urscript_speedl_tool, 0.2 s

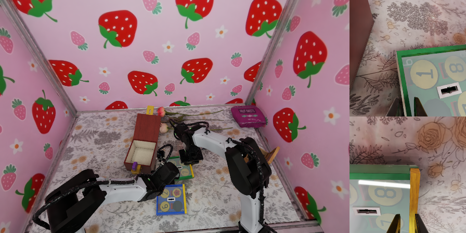R 68 766 396, -2 100 0, 99 2 17, 19. L -44 777 366, 15 70 70, 98 -17 -4, 18. Camera 810, 0 73 68, 100 0 0

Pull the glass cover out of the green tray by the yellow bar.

speedl(in_tool([0.009, 0.007, -0.034, 0.00, 0.00, 0.00]), a=5) # right
rq_move(204) # right
speedl(in_tool([0.000, 0.000, 0.000, 0.00, 0.01, 0.00]), a=5) # left
rq_move(209) # left
